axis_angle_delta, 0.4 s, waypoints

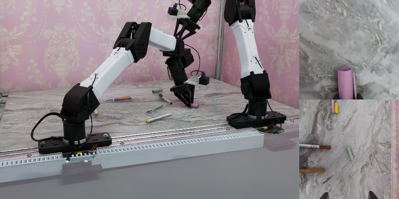R 430 -195 267, 28 51 -81, 94 4 35, 39. L 252 -173 15, -20 -32 -93, -63 77 -13, 16. Camera -898 383 376, 91 -31 -26, -32 -95 0

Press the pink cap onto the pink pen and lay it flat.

right position: 0.1 0.1 -0.4; rotation: -0.04 0.97 -0.22 0.7; gripper: 3.9
left position: 0.5 1.3 4.1; rotation: 0.43 -0.83 -0.35 1.2; gripper: 0.0
